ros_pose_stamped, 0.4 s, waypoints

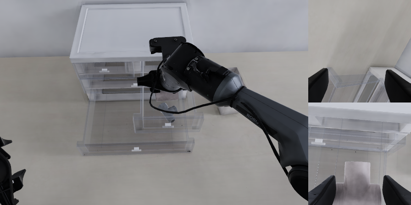R 404 -14 207, 51 5 -86, 8 -100 -1, 53. L 208 348 190, 60 9 -79, 72 36 59, 66. Camera 12 32 697, 56 -1 -83, -2 -100 0
right_pose: {position: {x: 0.4043, y: -0.0144, z: 0.2071}, orientation: {x: -0.964, y: -0.039, z: -0.263, w: 0.015}}
right_gripper: {position: 0.0533}
left_pose: {position: {x: 0.2084, y: 0.3478, z: 0.1897}, orientation: {x: 0.522, y: 0.790, z: 0.214, w: 0.240}}
left_gripper: {position: 0.0665}

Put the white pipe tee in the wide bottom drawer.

right_pose: {position: {x: 0.4214, y: -0.0101, z: 0.1748}, orientation: {x: -0.965, y: -0.030, z: -0.261, w: -0.005}}
right_gripper: {position: 0.0543}
left_pose: {position: {x: 0.2083, y: 0.3479, z: 0.1896}, orientation: {x: 0.523, y: 0.790, z: 0.214, w: 0.239}}
left_gripper: {position: 0.0669}
